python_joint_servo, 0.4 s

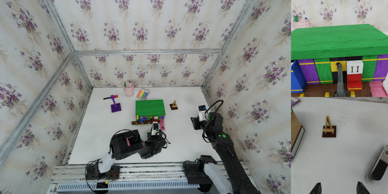R joints -5 46 34 -26 -10 -8, 277 -297 180, 80 11 -59, 13 -99 0, 49. L joints -71 124 46 61 -71 -14, 282 -22 88, 100 2 -9, 2 -100 -2, 7. Camera -118 48 884, 64 -2 -77, -2 -100 0
right.servo_j([-0.088, 0.799, 0.592, -0.453, -0.168, -0.137])
right.gripper.move(0.049)
left.servo_j([-1.231, 2.156, 0.808, 1.071, -1.244, -0.242])
left.gripper.move(0.007)

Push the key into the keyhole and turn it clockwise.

right.gripper.move(0.050)
left.servo_j([-1.230, 2.153, 0.805, 1.056, -1.250, -0.249])
left.gripper.move(0.000)
